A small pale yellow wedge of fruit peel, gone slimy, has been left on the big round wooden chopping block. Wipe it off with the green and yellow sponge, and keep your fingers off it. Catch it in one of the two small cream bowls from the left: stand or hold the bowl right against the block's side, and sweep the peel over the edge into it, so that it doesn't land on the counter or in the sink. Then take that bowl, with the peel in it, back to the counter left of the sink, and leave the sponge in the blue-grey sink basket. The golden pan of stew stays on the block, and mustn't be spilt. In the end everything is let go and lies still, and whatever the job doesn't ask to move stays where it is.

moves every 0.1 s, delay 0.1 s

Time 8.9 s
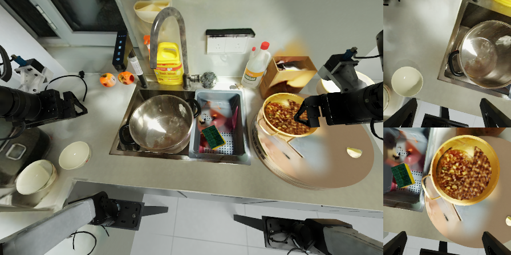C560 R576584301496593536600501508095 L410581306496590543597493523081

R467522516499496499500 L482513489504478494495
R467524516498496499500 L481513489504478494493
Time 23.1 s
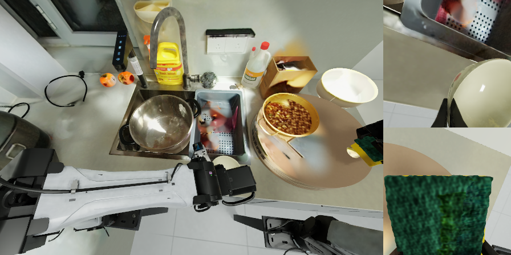C560 R633610286531595502521495402070 L514632273513594531594479525005

R545500505504512498490 L556490496500504493496
R542500504504511498490 L550491496500504494496
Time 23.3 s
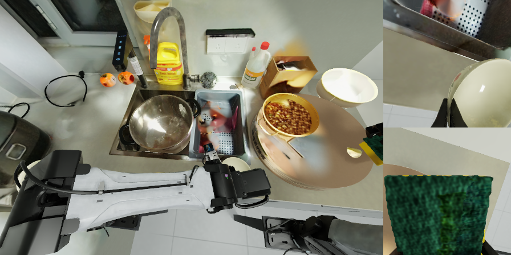C560 R640611286531595500514495401070 L522633272515594531595477523005

R531499504504509498490 L538490498500503495496
R522503503504505498490 L532493499500502496496
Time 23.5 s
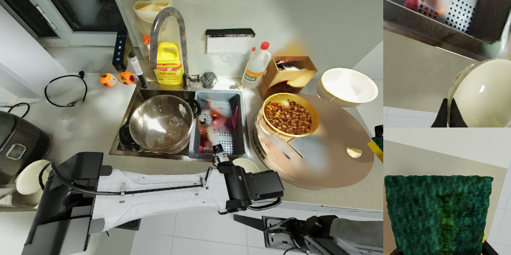C560 R647612287531595498508495400070 L529633271517593531595476522005

R517506503503503498490 L529495500499501497496
R516509503503502498490 L528496501499501497496
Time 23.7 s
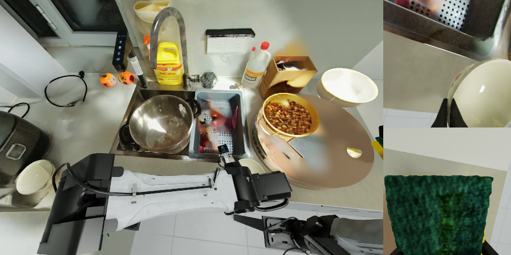C560 R649613287531595498505496400069 L533633271518593532595475521005

R515510503503501499490 L525498500499501497496
R513508503503501498490 L519498499
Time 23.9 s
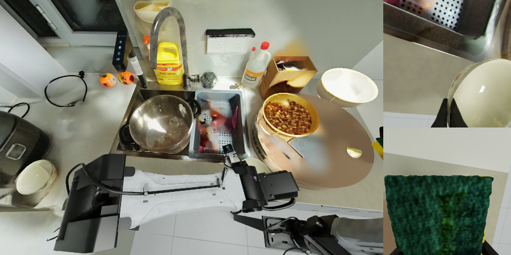C560 R652615287531595497503496400069 L536633272519593532594474521005

R511507503503500498490 L517499499
R509507503 L516500498
